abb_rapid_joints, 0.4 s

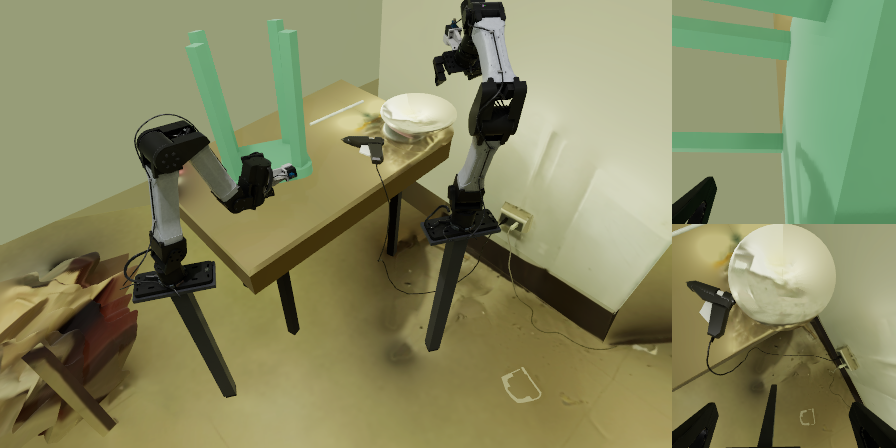R joints -13 76 98 -83 -5 -12, 278 -448 1004, 49 -1 -87, 1 -100 2, 95. L joints -60 105 32 51 -50 65, 307 134 782, 96 -12 -24, -26 -9 -96, 95. Camera -777 97 1610, 69 -12 -72, -21 -98 -4
T_ROB_R: MoveAbsJ [-12.8,76.5,98.0,-82.9,-5.1,-12.3], vmax, fine, tool0;
T_ROB_R: g_MoveTo 94.6;
T_ROB_L: MoveAbsJ [-59.8,105.1,31.6,51.1,-50.1,65.2], vmax, fine, tool0;
T_ROB_L: g_MoveTo 94.5;

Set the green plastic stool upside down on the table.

T_ROB_L: MoveAbsJ [-60.9,96.9,36.3,14.7,-39.6,48.9], vmax, fine, tool0;
T_ROB_L: g_MoveTo 94.6;
